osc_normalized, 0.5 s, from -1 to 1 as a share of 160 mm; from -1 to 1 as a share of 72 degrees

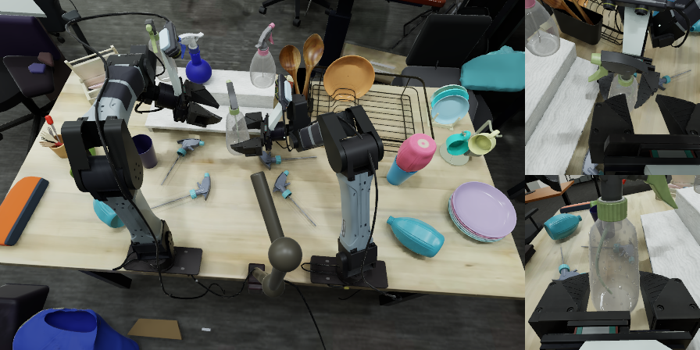R 366 90 103, -8 99 -14, 98 6 -17, 69. L 353 131 232, 19 -85 -49, -94 -31 16, 46. Camera -186 -20 849, 49 2 -87, 7 -100 1

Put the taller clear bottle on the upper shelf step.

[0.004, -0.054, -0.047, 0.037, -0.116, 0.017, 0.37, 0.059, 0.117, 0.545, 0.157, -0.062, 0.454, -0.08]
